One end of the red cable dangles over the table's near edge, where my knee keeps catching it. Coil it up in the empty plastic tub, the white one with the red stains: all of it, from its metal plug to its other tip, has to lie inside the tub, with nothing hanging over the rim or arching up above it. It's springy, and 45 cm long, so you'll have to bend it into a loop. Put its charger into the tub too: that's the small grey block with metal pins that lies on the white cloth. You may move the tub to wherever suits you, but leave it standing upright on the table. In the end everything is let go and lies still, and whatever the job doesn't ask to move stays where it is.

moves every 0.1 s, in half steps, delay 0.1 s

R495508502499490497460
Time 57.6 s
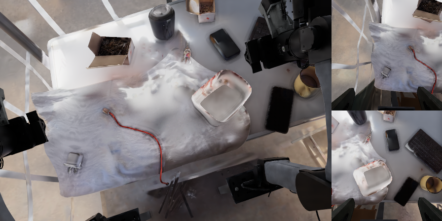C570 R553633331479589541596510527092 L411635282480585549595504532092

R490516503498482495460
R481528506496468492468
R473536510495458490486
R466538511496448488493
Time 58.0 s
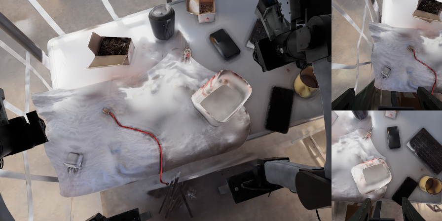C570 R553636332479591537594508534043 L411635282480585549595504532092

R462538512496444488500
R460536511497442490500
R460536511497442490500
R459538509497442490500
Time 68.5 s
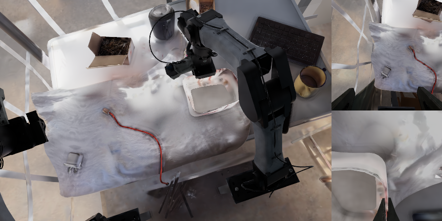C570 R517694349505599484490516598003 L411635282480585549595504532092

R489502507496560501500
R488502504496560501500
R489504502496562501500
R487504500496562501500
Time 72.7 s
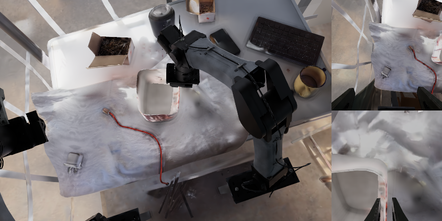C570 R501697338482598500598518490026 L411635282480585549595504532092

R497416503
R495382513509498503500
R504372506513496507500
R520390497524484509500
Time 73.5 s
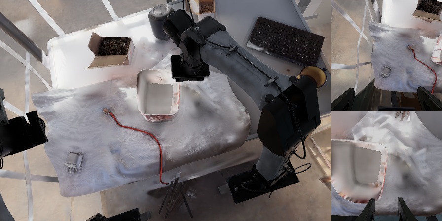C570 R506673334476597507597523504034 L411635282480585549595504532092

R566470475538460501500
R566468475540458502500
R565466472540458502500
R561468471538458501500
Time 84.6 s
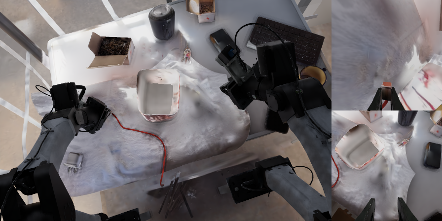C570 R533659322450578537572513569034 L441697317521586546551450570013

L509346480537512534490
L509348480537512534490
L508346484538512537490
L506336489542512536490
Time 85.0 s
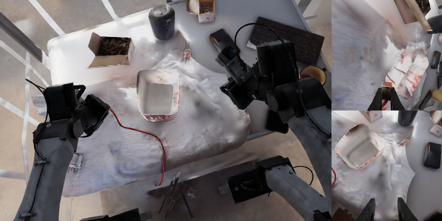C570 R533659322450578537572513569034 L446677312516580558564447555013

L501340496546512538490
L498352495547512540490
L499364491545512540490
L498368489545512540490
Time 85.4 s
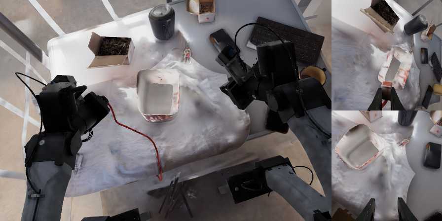C570 R533659322450578537572513569034 L449659310511569571578449537013

L498364487547514540490
L498360487547514540490
L500356487549514541490
L500354489550512539490
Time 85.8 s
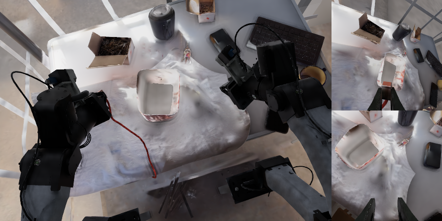C570 R533659322450578537572513569034 L452645309509557581589458519013

L501354490550512539490
L501354490550512539490
L501352490550512537490
L502350488550512537490
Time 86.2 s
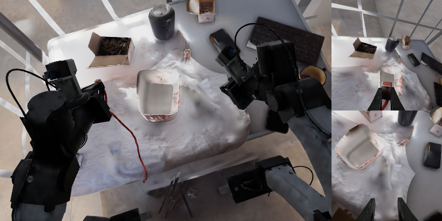C570 R533659322450578537572513569034 L454630309511542590596472501013

L504350489550512537490
L504350489550514537490
L505354491550514537490
L511360493549514536490
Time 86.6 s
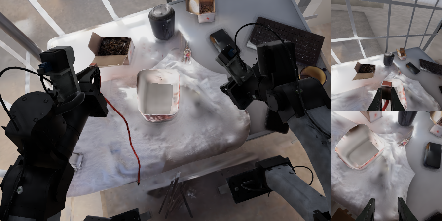C570 R533659322450578537572513569034 L456613311514523596599491487013

L520376499544516537490
L528388499542518536490
L543390505541518534490
L556390509538516531490
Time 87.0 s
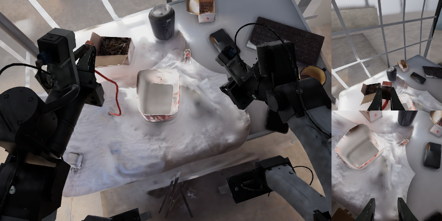C570 R533659322450578537572513569034 L461597315522505597596514477013

L565404515535514525490
L564422517532508522490
L550438514527504518490
L541444515524500515490
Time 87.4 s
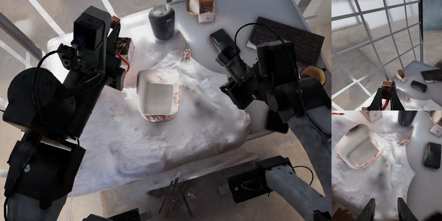C570 R533659322450578537572513569034 L474589320534497594590528468013

L534442512526496511490
L529444508524496509490
L514448503520494505490
L504452501516494504490
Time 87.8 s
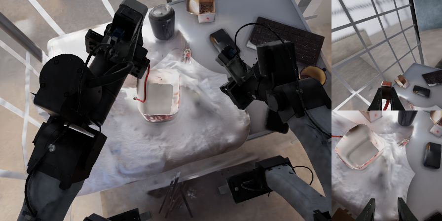C570 R533659322450578537572513569034 L484588325539493592586539466013

L503450499517494500490
L503450497517494500490
L501454496515494499490
L499456497513494498490
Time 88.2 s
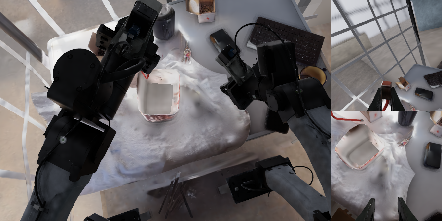C570 R533659322450578537572513569034 L488587326540491591584542467013

L495454496514494497490
L497452497514494497490
L498452495514494497490
L491454495512494496490
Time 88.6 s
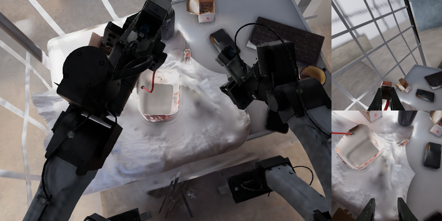C570 R533659322450578537572513569034 L490588328541490590583544467013

L486454491510492495490
L481450489510492495490
L481448489511492493490
L481452489511494493490
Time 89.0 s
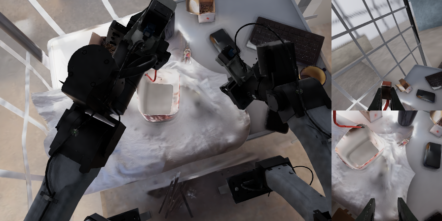C570 R533659322450578537572513569034 L491588328541489590583545467013

L483456489508494494490
L484462490508494494490
L486472491506496496490
L491490495
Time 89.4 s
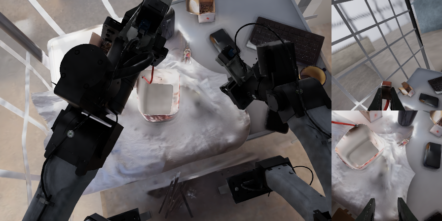C570 R533659322450578537572513569034 L490583328539485591584545471013

L493492495
L496492494
L496492494
L496492494
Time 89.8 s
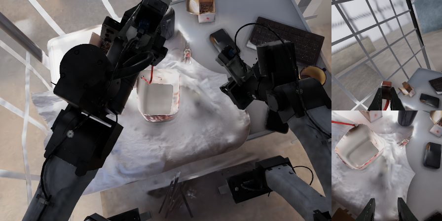C570 R533659322450578537572513569034 L490583328539485591585545471013

L498492495
L498492493
L500494494
L499496496
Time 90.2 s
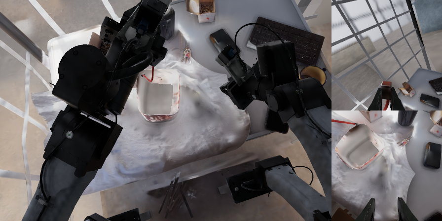C570 R533659322450578537572513569034 L489582327539485591585545471013

hold
hold
hold
hold
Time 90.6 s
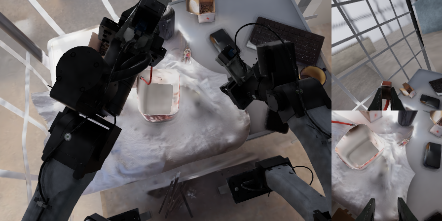C570 R533659322450578537572513569034 L489582327539484591585545472013

hold
L501502503
hold
hold
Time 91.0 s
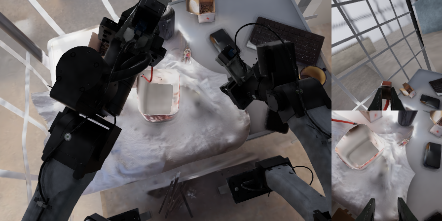C570 R533659322450578537572513569034 L489582327539484591585545472013

hold
hold
hold
hold
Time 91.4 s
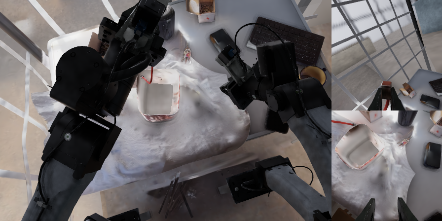C570 R533659322450578537572513569034 L489582327539484591585545472013

hold
hold
hold
hold
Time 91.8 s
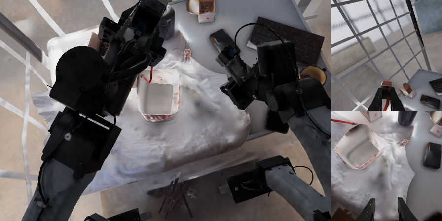C570 R533659322450578537572513569034 L489581327539484591585545472013

hold
L501504503
L501504503
L501504503
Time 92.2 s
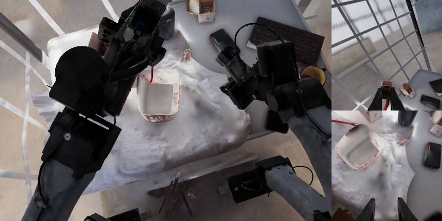C570 R533659322450578537572513569034 L489581327539484591585544472013

L501504503
L501504503
L501504503
L501504503
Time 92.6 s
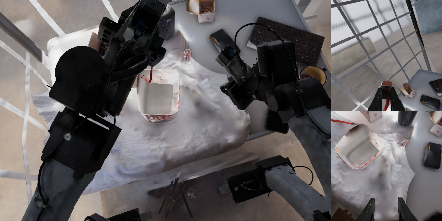C570 R533659322450578537572513569034 L489581327539484591585544472013

L501504503
L502504501
L501504503
L501504503
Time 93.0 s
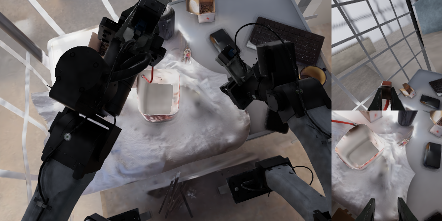C570 R533659322450578537572513569034 L489581327539484591585544472013

L501504503
hold
hold
hold
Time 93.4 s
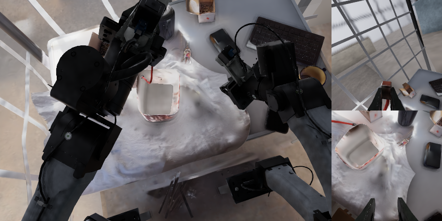C570 R533659322450578537572513569034 L489582327539484591585544472013

hold
hold
hold
hold
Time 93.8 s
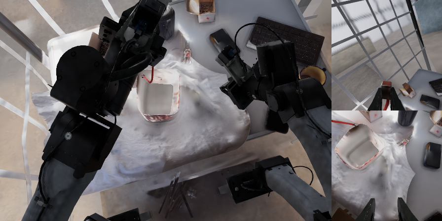C570 R533659322450578537572513569034 L489582327539484591585544472013

hold
hold
hold
hold
hold
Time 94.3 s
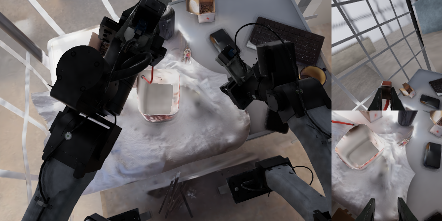C570 R533659322450578537572513569034 L489582327539484591585544472013

hold
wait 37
L503528499497498497490
L503554497495494496490
L496578494492490493490
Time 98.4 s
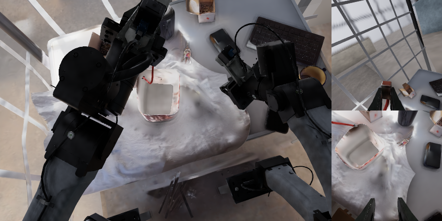C570 R533659322450578537572513569034 L490585328538485591585544472013

L487570489493486489490
L476560485494484487490
L468556489493480483490
L465558492492478480490
